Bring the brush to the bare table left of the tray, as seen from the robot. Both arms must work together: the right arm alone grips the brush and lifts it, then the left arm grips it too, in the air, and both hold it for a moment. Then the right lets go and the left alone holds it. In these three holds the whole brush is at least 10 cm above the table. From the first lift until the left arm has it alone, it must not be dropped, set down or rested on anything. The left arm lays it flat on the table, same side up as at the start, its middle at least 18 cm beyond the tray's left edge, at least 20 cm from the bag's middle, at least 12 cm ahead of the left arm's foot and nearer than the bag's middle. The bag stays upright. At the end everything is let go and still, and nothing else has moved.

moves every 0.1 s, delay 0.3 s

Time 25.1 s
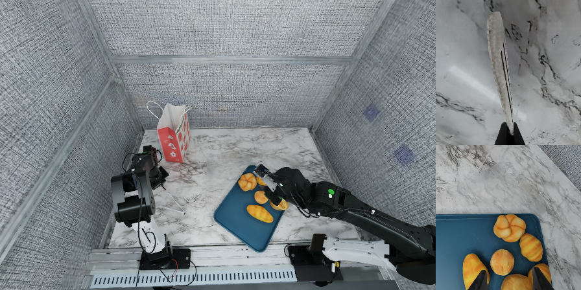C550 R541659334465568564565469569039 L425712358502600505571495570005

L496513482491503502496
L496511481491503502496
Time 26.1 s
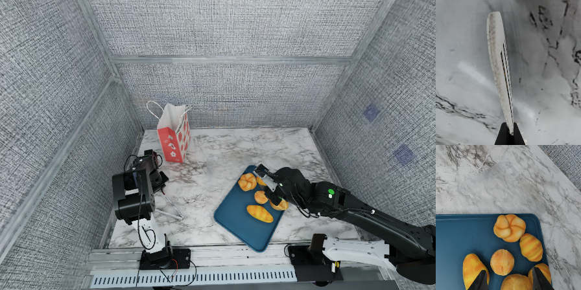C550 R541659334465568564565469569039 L424717354500600498573501568005

hold
L501499501500500500540
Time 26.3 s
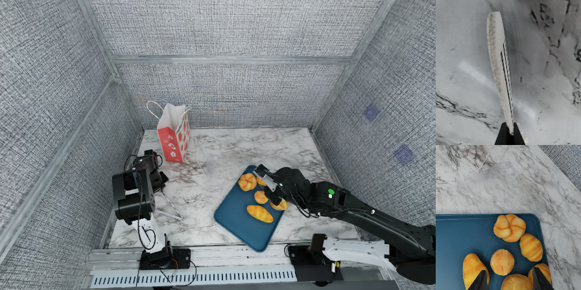C550 R541659334465568564565469569039 L424717353500600498574502568005

L501499501500500500540
L500499501500500500538
L500499502501499500513
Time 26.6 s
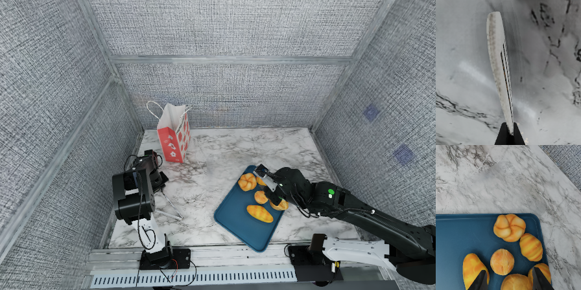C550 R541660334465569564565469569039 L424717353500600498574502568011

L500499502501499500507
L500499503
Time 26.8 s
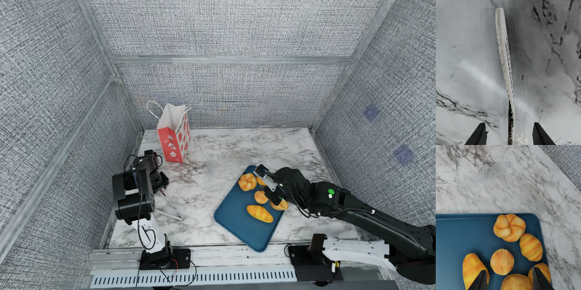C550 R541660334465569564565469569039 L424717353500600497574502568046

L500499503
L499499502
